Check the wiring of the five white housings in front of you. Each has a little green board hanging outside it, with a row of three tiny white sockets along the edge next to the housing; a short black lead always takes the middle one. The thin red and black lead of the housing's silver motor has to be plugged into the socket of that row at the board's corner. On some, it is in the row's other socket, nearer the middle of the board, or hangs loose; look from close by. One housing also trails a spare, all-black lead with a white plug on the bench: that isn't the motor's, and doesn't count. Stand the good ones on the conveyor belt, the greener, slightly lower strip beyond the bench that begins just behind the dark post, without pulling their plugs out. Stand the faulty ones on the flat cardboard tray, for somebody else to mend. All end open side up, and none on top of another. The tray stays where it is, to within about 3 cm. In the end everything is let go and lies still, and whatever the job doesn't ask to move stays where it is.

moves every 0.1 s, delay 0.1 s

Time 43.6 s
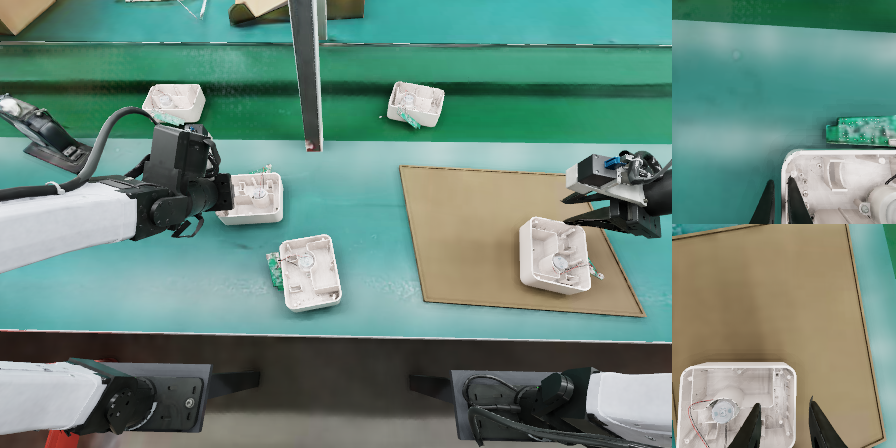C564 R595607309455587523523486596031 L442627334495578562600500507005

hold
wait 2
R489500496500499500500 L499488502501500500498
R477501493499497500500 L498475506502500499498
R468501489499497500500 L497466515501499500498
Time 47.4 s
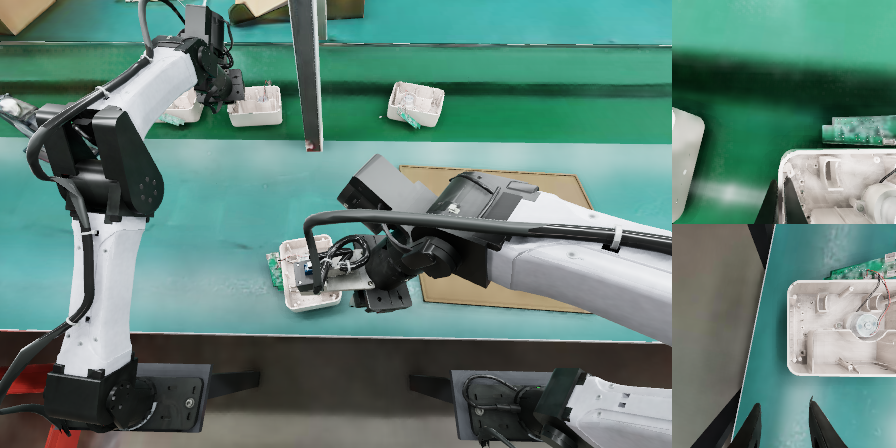C564 R505614277460591489481503598031 L435631402491581558599502512003

R480492504503501503500 L497501500
R482491505503501503500
R483491506503501503500
R484492505503501503500
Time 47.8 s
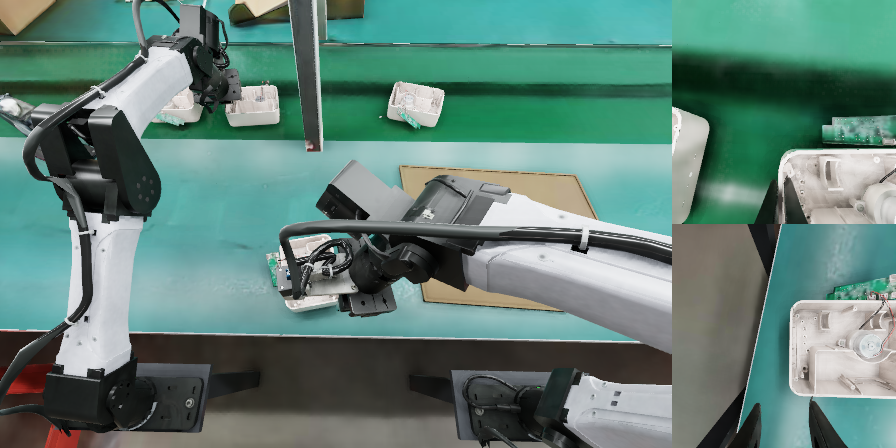C564 R500614276460591488480504598031 L434631402492582557599501512003

R484492505503501503500
R484492505503501503500
R484491505503501503500
R487491506503501503500
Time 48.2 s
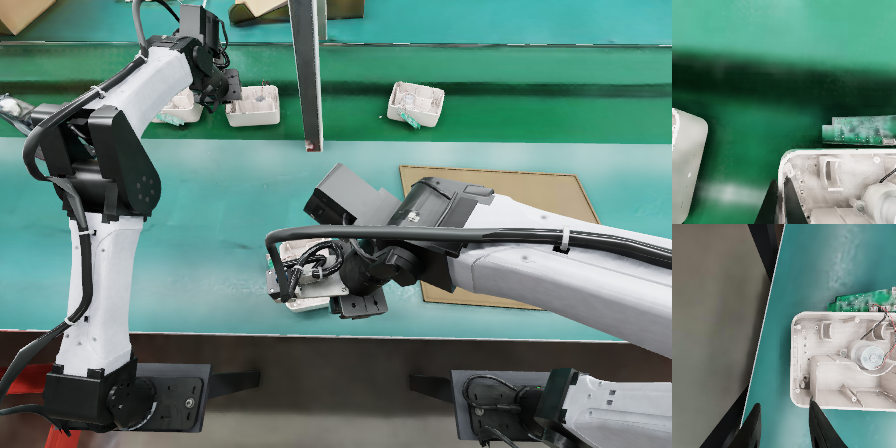C564 R498615275461591488480504598031 L434631402492582557599501512003

R489491507503501503500
R491492507503501503500
R492492507503501503500
R492492507503501503500
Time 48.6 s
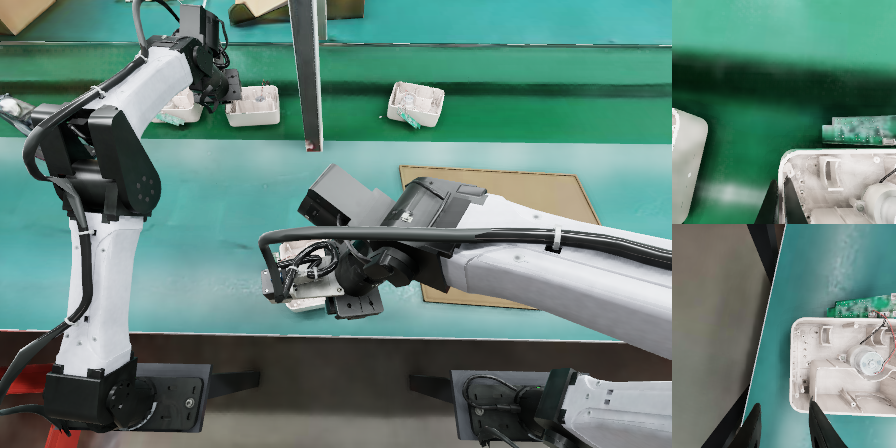C564 R497614275461591488480504598031 L434631402492582557599501512003

R492492507503501503500
R494493506503501503500
R497496503
R499498501
